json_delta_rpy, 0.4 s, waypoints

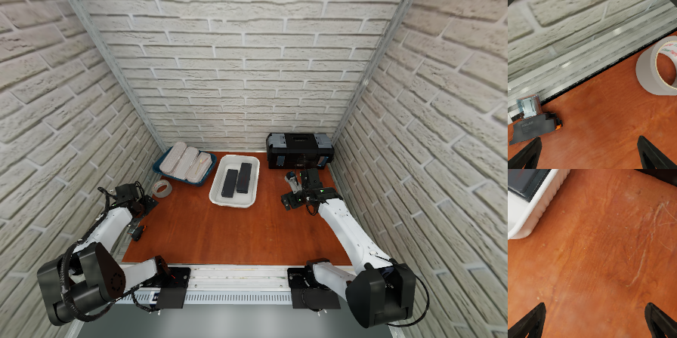R 298 -238 161, 45 20 -87, 42 -91 1, 93. L 249 467 97, 32 40 -86, 87 -49 9, 93. Camera -47 -57 800, 63 0 -78, 0 -100 1

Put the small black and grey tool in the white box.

{"right": {"position": {"x": 0.0, "y": 0.1, "z": 0.0}, "grip": 1.00}, "left": {"position": {"x": -74.4, "y": 34.2, "z": -26.6}, "rotation": {"roll": -2.3, "pitch": 7.6, "yaw": 20.5}, "grip": 1.00}}
